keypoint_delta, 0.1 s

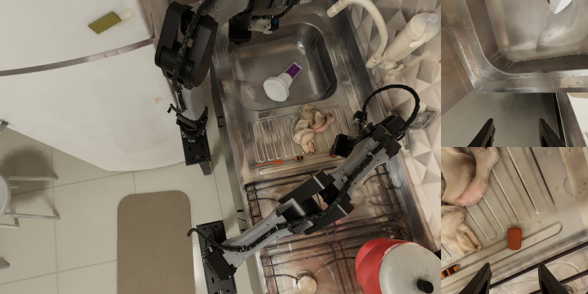R 398 836 197, 7 98 19, 96 -1 -28, 52. L 55 736 556, -2 97 24, -1 24 -97, 49. Camera 940, 0 97 24, 100 0 0

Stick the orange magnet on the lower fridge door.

R498508501498500497490503501 L500492498502499497501500498
